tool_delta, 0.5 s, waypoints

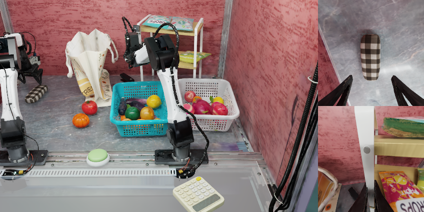R -94 510 1438, 13 7 99, 99 -1 -13, 14. L -636 667 1336, 4 98 22, 99 -1 -16, 84. Camera 761, 0 52 86, 100 0 0

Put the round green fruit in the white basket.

R499521488501500500493 L500500500500500500501
